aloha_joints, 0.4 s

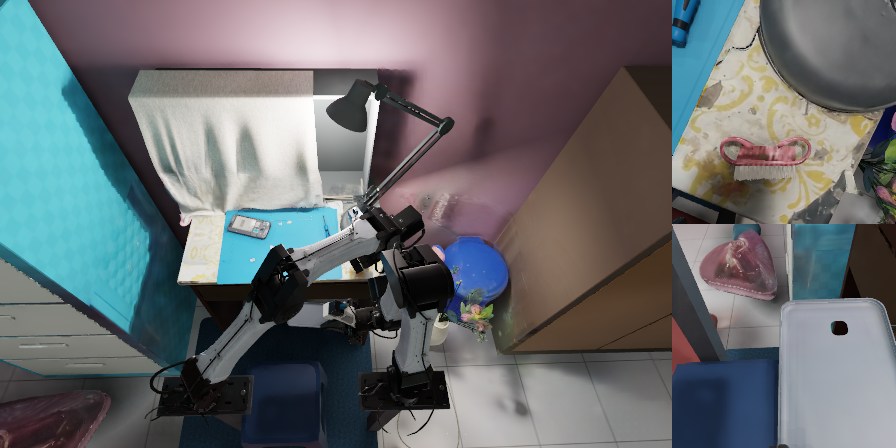R joints 10 108 13 25 -62 -65, 166 -48 -12, 1 90 -44, 100 -3 -4, 1. L joints -57 140 130 -69 -19 -84, 334 -171 85, 37 4 -93, 45 -88 15, 95. Camera -168 -46 977, 55 -3 -83, -3 -100 2
[-0.988, 2.451, 2.274, -1.209, -0.339, -1.463, 1.00, 0.180, 1.889, 0.231, 0.440, -1.075, -1.133, 0.01]

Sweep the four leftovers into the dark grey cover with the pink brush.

[-0.995, 2.469, 2.289, -1.251, -0.369, -1.467, 1.00, 0.182, 1.888, 0.246, 0.452, -1.109, -1.166, 0.00]
